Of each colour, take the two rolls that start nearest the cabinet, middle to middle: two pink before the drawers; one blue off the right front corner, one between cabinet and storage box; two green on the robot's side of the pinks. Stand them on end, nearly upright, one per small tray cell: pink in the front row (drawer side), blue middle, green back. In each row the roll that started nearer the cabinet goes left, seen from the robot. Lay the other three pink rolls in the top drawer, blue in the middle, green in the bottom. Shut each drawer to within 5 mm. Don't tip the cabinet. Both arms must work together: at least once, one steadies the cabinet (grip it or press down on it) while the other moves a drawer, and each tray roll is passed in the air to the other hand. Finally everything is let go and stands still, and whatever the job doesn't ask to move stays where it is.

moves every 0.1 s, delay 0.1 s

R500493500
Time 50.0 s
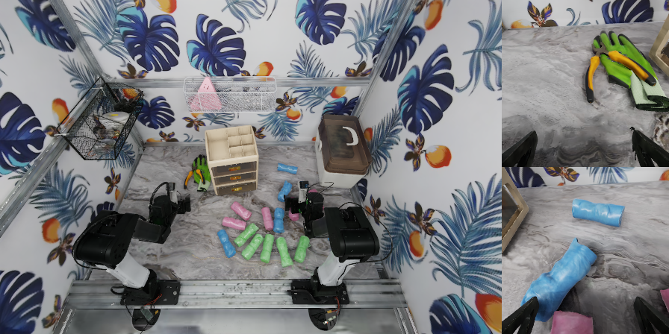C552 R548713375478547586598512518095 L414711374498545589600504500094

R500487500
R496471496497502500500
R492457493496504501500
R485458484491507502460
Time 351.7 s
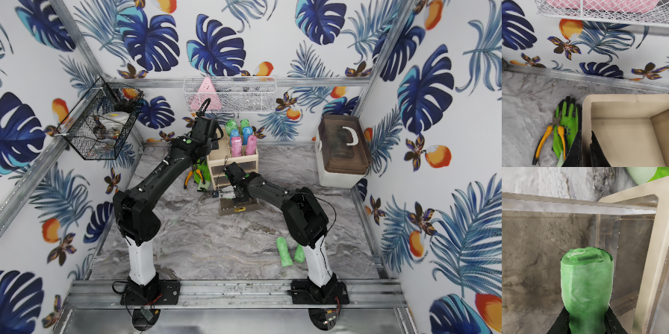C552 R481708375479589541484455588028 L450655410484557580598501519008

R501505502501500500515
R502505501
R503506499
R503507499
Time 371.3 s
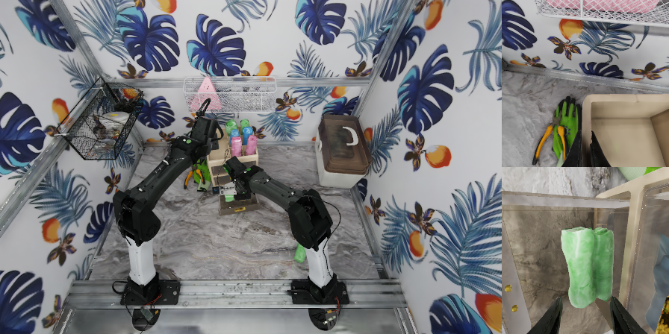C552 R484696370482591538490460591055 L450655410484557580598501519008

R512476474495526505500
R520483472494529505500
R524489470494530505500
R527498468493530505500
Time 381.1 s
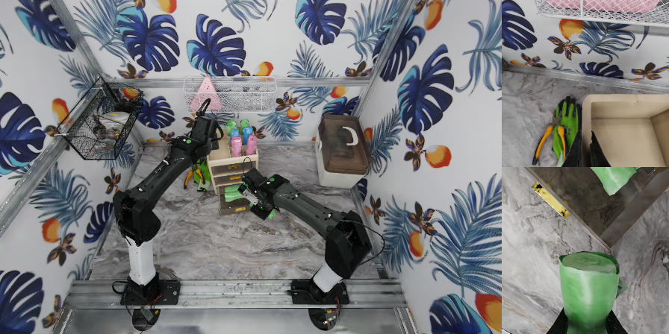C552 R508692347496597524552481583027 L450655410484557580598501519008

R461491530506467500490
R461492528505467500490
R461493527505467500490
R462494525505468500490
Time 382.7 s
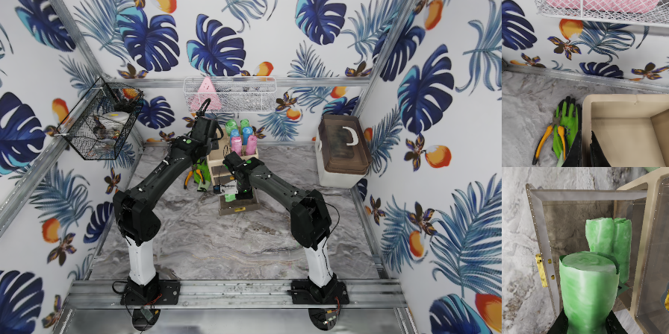C552 R487694365486596523487475596027 L450655410484557580598501519008

R490496504502495503490
R490496503501496503490
R490496503501497503490
R490496503501497503490
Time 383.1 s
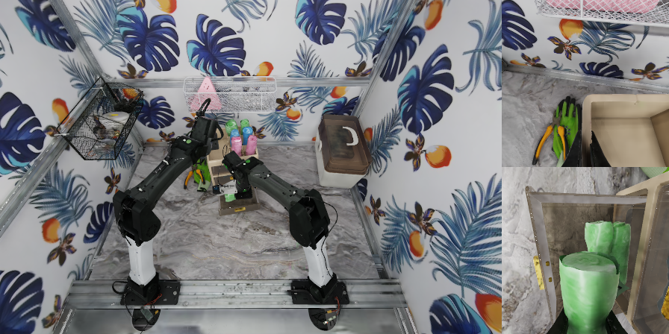C552 R487694365486596523485475596027 L450655410484557580598501519008

R491496504502497503490
R491496504502497503490
R491496504502497503490
R491496504501497503490
R491496503501497503490
R491496504502498503490
R492496504501498502490
R492496504501498502490
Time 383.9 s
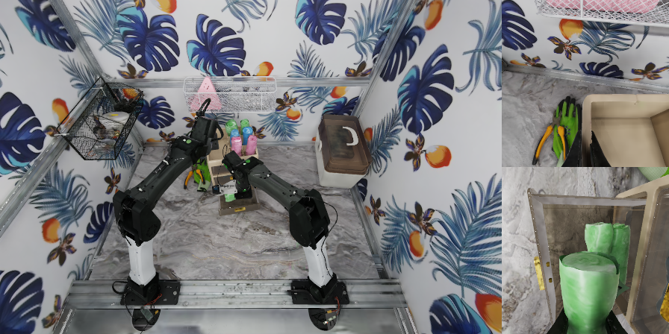C552 R486694365485596523484475596027 L450655410484557580598501519008

R492496503501498502490
R493498502
R494499501
R494499501
R494499501
R494499501
R494499502
R494498502
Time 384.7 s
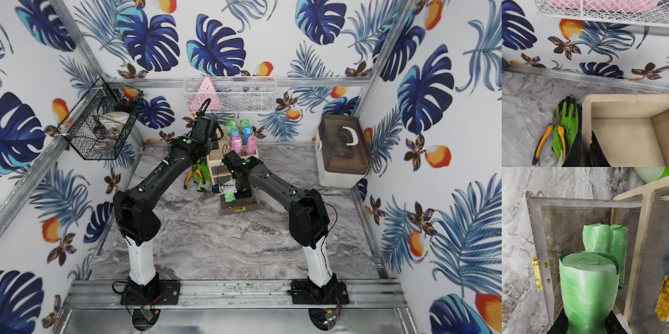C552 R485693365484596523484475595027 L450655410484557580598501519008

R495498501
R496498501
R496498501
R497498501
R496506501
R496514500498499501490
R495527499496499500490
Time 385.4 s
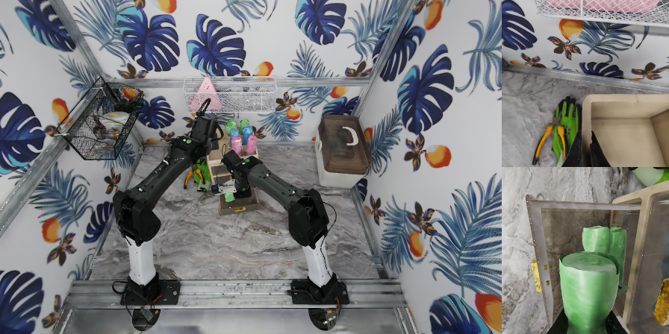C552 R484694366483596523484474595027 L450655410484557580598501519008

R496539497493499499490
R497541499494499499490
R497536502496499500490
R498526506
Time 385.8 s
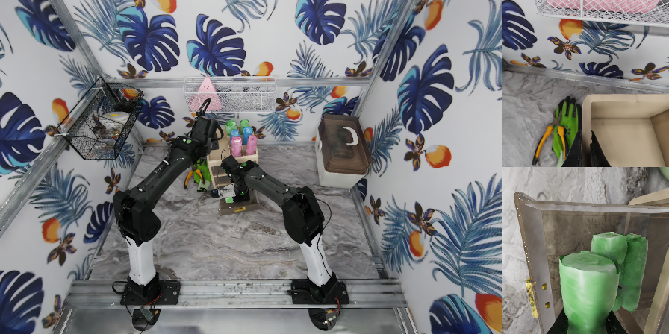C552 R484705365485597517482481596027 L450655410484557580598501519008

R497520509
R497514510503500502490
R499511512504500501490
R501508509503501500517
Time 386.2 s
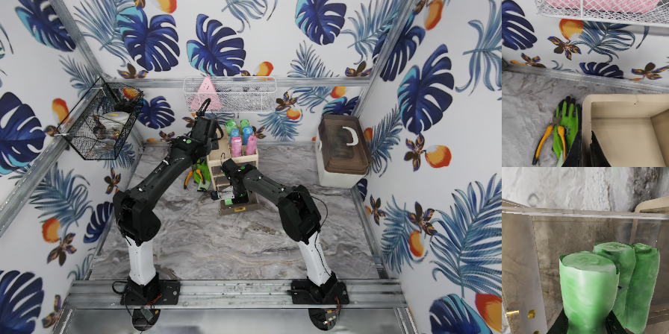C552 R482709366483597518481479596027 L450655410484557580598501519008

R502506507502501500517
R504506505501501499514
R505506504
R506506503
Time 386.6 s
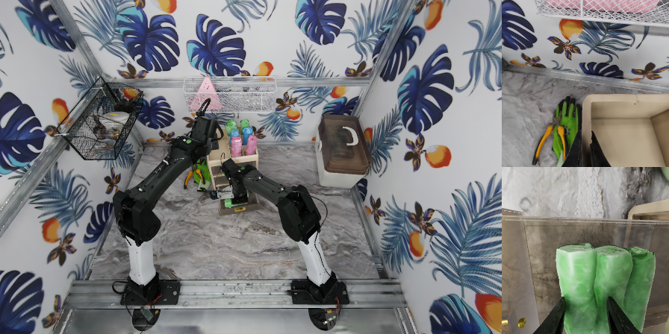C552 R481709368482596520482477595042 L450655410484557580598501519008

R506507503
R506501503501501498500
R506495503503501499500
R506480503506502500500
R506466503510502501500
R506458502513507505526
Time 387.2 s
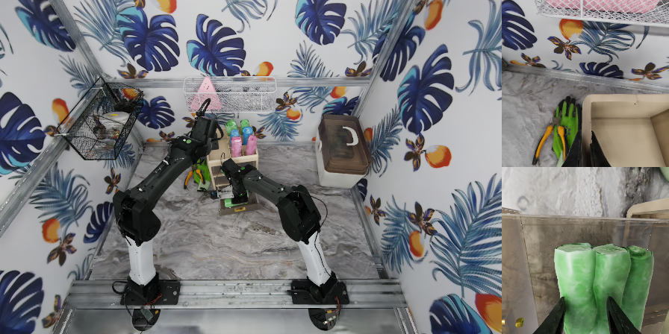C552 R481708368482596522482475595042 L450655410484557580598501519008

R506454501515511509526
R504461500515516513513
R502468501515520516500
R502473502515522518500
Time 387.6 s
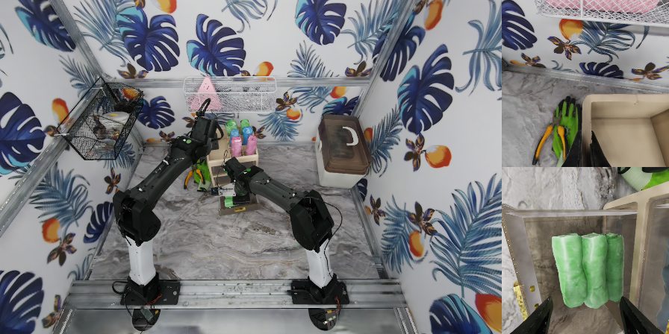C552 R483698366477591535494462592067 L450655410484557580598501519008

R501472504515524519500
R499468506516524521500
R498465508517525522500
R500465508518525522500
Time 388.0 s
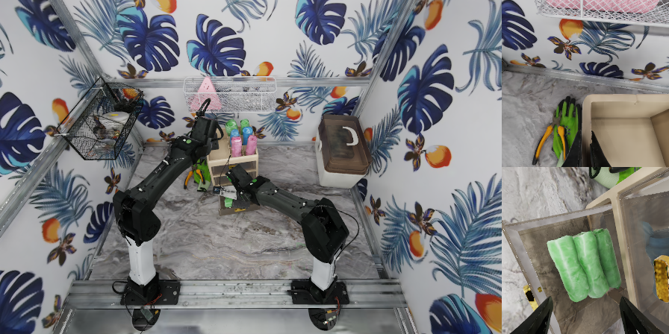C552 R484694364473583549517454587067 L450655410484557580598501519008

R501465508518525522500
R502464507518525522500
R503463507517526523500
R504461506517526524500
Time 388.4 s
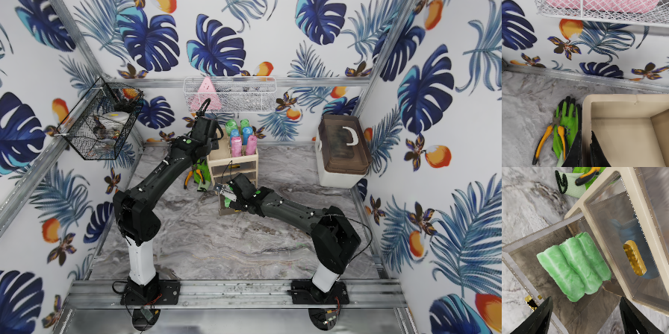C552 R484689363472571565541448575067 L450655410484557580598501519008

R506460504517526525500
R509459500517525525500
R510457497517524526500
R512461491517524528500
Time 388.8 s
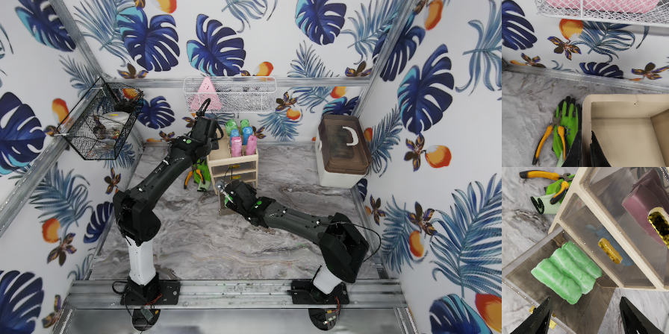C552 R484682361474558577563449559067 L450655410484557580598501519008

R514467486517523529500
R515485482515522529500
R515499482514522530500
R513498490511518526500
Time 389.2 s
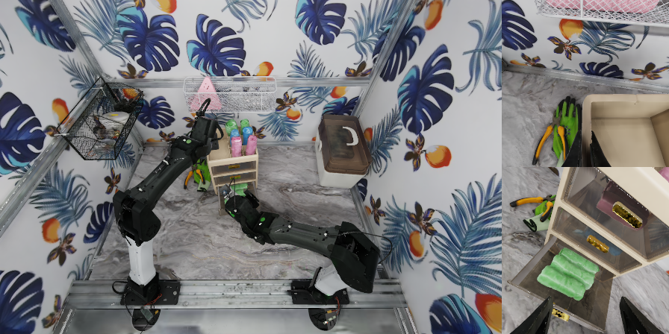C552 R486682353477544587580457543067 L450655410484557580598501519008

R510503494510516526500
R507506497509515527500
R506518493508514526500
R503525494506513524500
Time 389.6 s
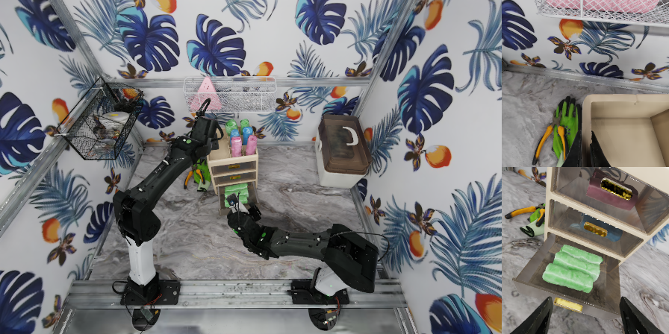C552 R488690349479536591590470533067 L450655410484557580598501519008

R502520497505512523500
R501511500505511523500
R502505501505510521500
R503503501505509519500
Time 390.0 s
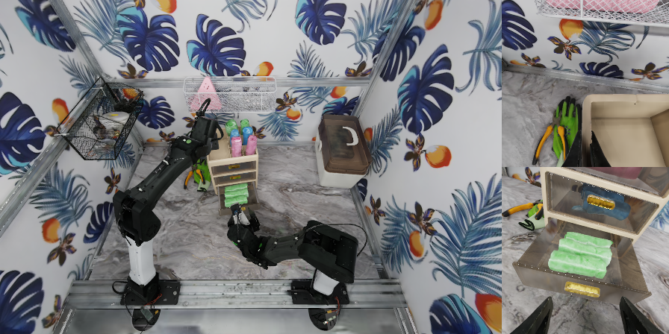C552 R487700347480533592595482527067 L450655410484557580598501519008

R503502500504508515500
R504501500504507513500
R503500501503506511500
R504502501503506510500
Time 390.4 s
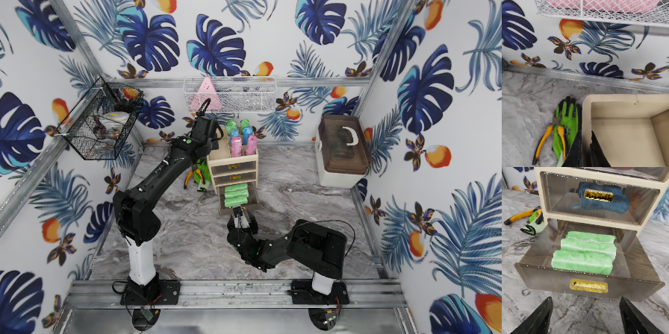C552 R486703346480530593597490524067 L450655410484557580598501519008

R504503501502506509500
R504504501502506509500
R505501501502506508500
R506498501502505506500
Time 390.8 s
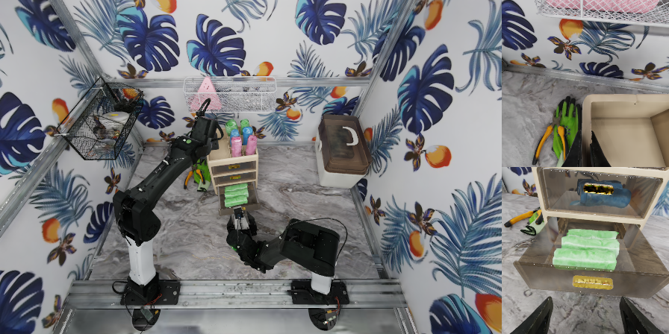C552 R485705347480530593597494522067 L450655410484557580598501519008

R506496501503505505500
R506495501503504505500
R506496501503504504500
R507496500502504504500
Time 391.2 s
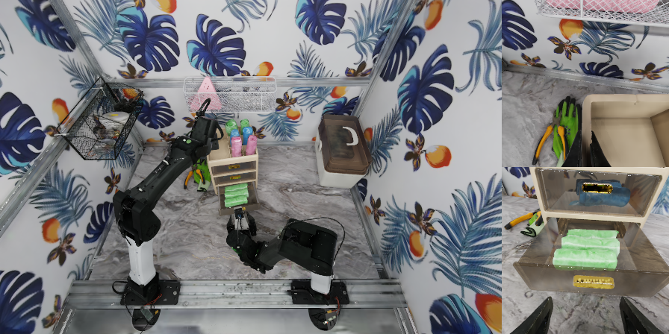C552 R485705347480529594598496522067 L450655410484557580598501519008

R507498500502504503500
R507498500502504503500
R507498500502504503500
R508498500502504503500
R508498501502504502500
R508498501502504502500
R508498501502504502500
R508498501502504502500
R508498501502504502500
R508498501502504502500
R506498501501504502500
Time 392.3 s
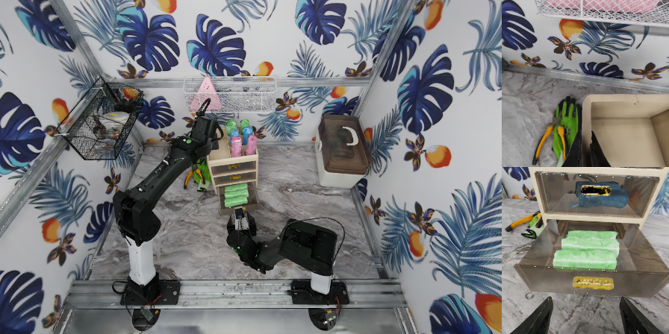C552 R486705347481528594598497521067 L450655410484557580598501519008

R504499501501503502500
R502499500
hold
hold
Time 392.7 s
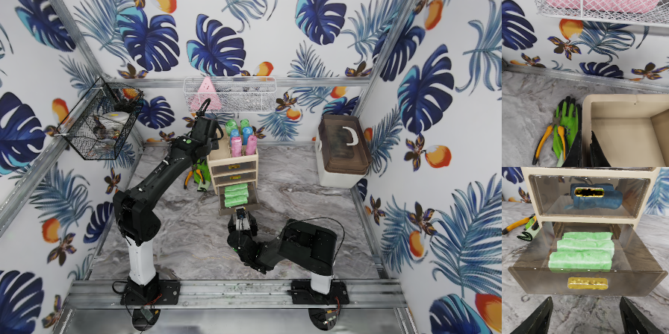C552 R487704347483527595598498518067 L450655410484557580598501519008

hold
hold
R500500503
R499501506
